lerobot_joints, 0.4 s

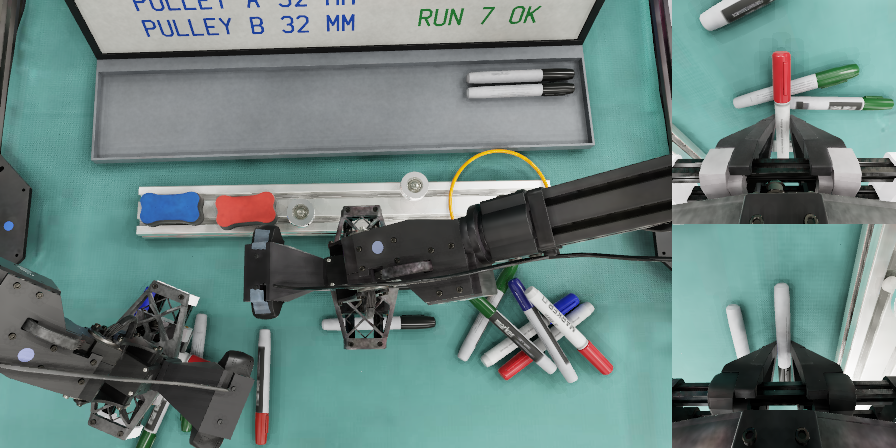R joints 9 31 4 1 56 8, -71 -28 12, 0 -2 -100, 100 1 0, 13. L joints -30 8 37 1 44 -8, -151 198 28, 0 0 -100, -93 37 0, 13. Camera -130 1 681, 20 0 -98, 0 -100 -1
{"right_j1.pos": 8.6, "right_j2.pos": 30.8, "right_j3.pos": 3.8, "right_j4.pos": 0.9, "right_j5.pos": 56.4, "right_j6.pos": 7.7, "right_grip.pos": 19, "left_j1.pos": -29.9, "left_j2.pos": 8.4, "left_j3.pos": 37.5, "left_j4.pos": 0.6, "left_j5.pos": 44.1, "left_j6.pos": -8.1, "left_grip.pos": 20}

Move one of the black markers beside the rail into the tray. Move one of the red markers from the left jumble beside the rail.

{"right_j1.pos": 8.4, "right_j2.pos": 24.9, "right_j3.pos": 0.2, "right_j4.pos": 0.8, "right_j5.pos": 66.2, "right_j6.pos": 7.5, "right_grip.pos": 0, "left_j1.pos": -29.6, "left_j2.pos": 4.4, "left_j3.pos": 36.1, "left_j4.pos": 0.6, "left_j5.pos": 49.5, "left_j6.pos": -7.7, "left_grip.pos": 0}
